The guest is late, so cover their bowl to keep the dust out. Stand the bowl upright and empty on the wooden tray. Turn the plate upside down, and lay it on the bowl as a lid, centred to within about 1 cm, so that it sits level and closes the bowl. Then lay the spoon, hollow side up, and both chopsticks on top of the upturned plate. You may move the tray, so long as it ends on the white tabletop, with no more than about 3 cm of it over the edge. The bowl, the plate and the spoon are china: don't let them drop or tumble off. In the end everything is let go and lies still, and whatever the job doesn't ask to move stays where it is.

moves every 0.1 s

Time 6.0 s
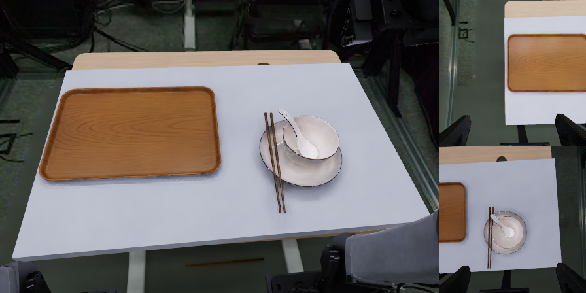C553 R559566346497589546600499507093 L422565332496588547600501508092

R504495506500504500500 L502501500500505502500
R508489511500509500500 L505502500499510503500
R515480521501514500500 L511504500499516505491
R520472527502519500500 L516506500499520506491
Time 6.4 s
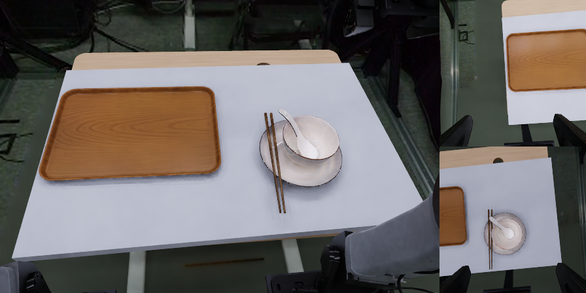C553 R561563350500590544600500500093 L423566332497589546600504500086

R516477521502515500500 L515505500499517505495
R516481518502515500500 L521504500500519506494
R515482515502515500500 L529505500501522507494
R512485513503512499500 L537509499500524507491
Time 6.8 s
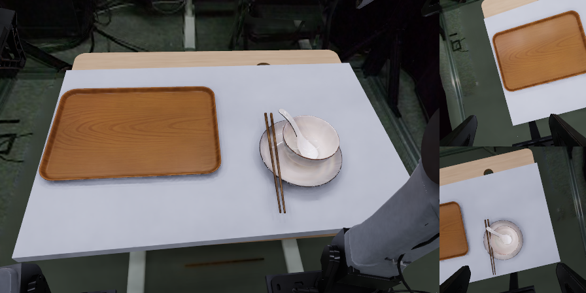C553 R565557355505589544599501487093 L431569333502590544597508479077

R509492508502509499500 L539509498501522508494
R506495503501505499500 L529506498501516507500
R504495502502504499500 L528507497501514506494
R504495502502503499500 L531508498502514506494
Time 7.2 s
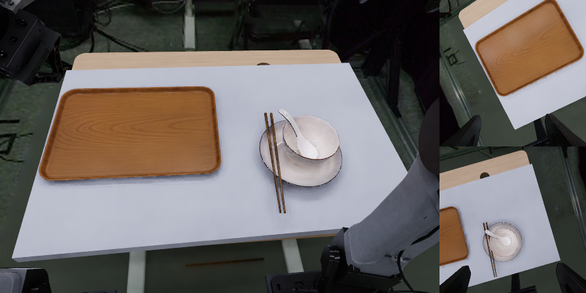C553 R566557356507589544599500483093 L443573333506590542590513459069

R503496502502503500500 L534509498501515506500
R502496502 L534509498501513506494
R502497502 L534510500501512505494
R502498502 L536513501501512505500
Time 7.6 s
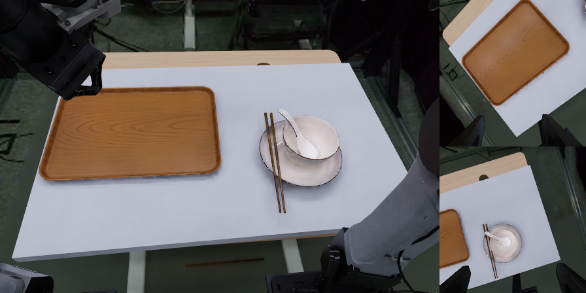C553 R567556356508589545598501481093 L457576333510591541579518442063

R501499502 L524510501500507504500
L525512501499506504494
L529513502500507504494
L537516502499510504500
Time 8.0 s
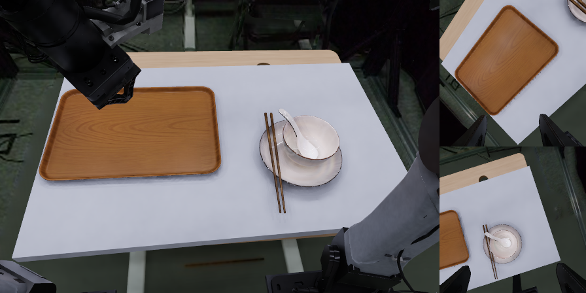C553 R567556357508589545598501481093 L468579333511591540571521432058

L526513501499506504500
L527513502499506504494
L531512502500507504494
L538515502500510504500
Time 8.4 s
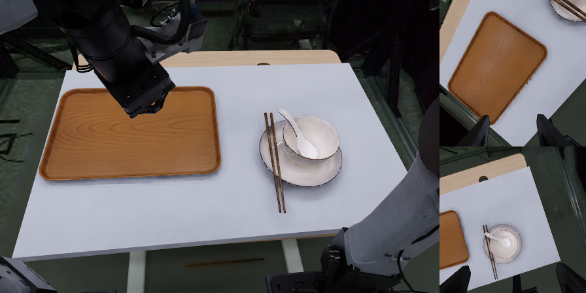C553 R567556357508589545598501481093 L479584333512592536562522424052

L528510503500507503500
L528508503501507503495
L533507505502508502495
L541508505502511502500
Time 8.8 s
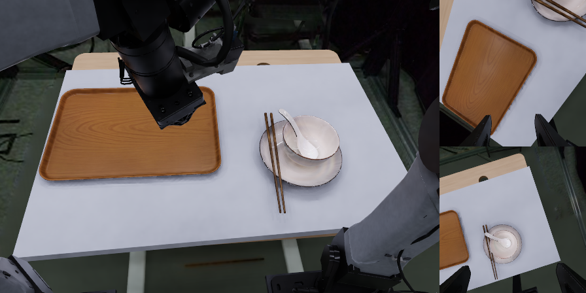C553 R567556357508589545598501481093 L489591332511594533552523418048

L532502506502508501500
L532501506503509501500
L537500507503510501500
L544504506503513502500
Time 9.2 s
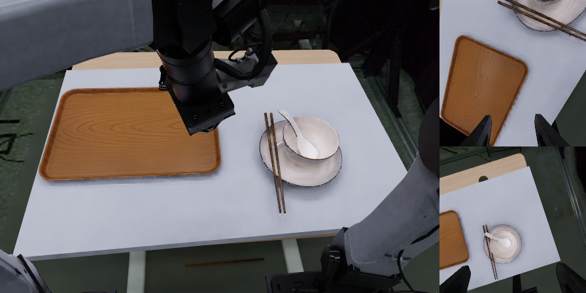C553 R567556357508589545598501481093 L500594333512594531543523413048

L534503506503511502500
L533503506503511502500
L537502507503513502500
L544505506503515502500
